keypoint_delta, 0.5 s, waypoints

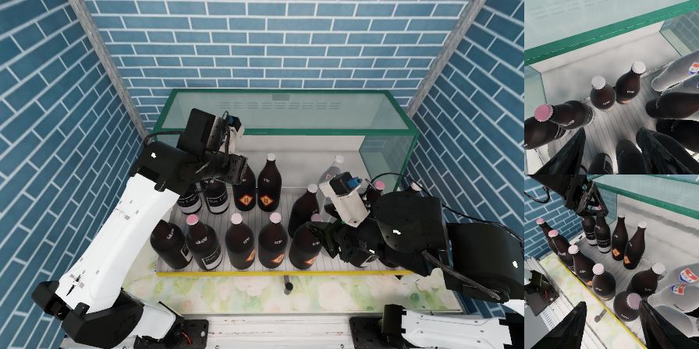R 127 407 229, -58 54 62, 74 3 67, 59. L -68 429 398, 30 69 66, 92 -1 -40, 60. Camera 798, 1 76 65, 100 -1 0

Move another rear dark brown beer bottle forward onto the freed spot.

R510551439499512486501508498 L556510537506484509516486509
